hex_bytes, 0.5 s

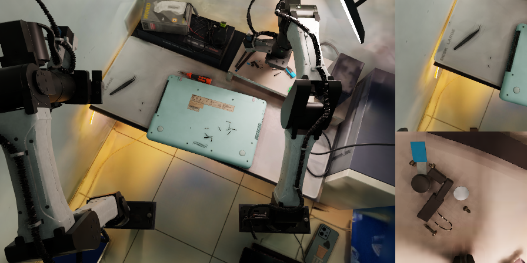R 258 814 494, 0 100 6, 37 -6 93, 3. L -257 578 291, 1 89 46, 100 0 -3, 94. Camera 892, 1 95 30, 100 -1 0

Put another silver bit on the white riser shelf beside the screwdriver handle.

7FE80A8047F07FA819CEB800800800800800800000
